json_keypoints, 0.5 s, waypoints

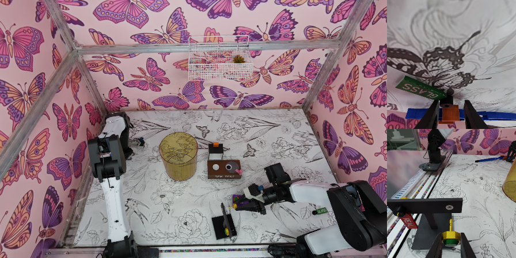R 160 -90 96, -17 94 -29, 98 17 -2, 21. L 420 423 18, -22 26 -94, -79 -62 1, 31. Camera -117 66 887, 64 0 -77, -2 -100 -2
{"right": {"points": [180.3, -202.7, 130.7, 139.7, -93.3, 95.9, 180.0, -86.2, 95.3]}, "left": {"points": [446.0, 392.4, 130.8, 399.7, 407.5, 18.2, 440.1, 439.4, 17.6]}}

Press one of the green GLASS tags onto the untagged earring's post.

{"right": {"points": [180.8, -202.6, 130.6, 145.3, -92.4, 95.4, 175.7, -87.1, 94.8]}, "left": {"points": [446.1, 394.8, 131.1, 401.1, 409.5, 17.8, 442.1, 442.2, 17.9]}}
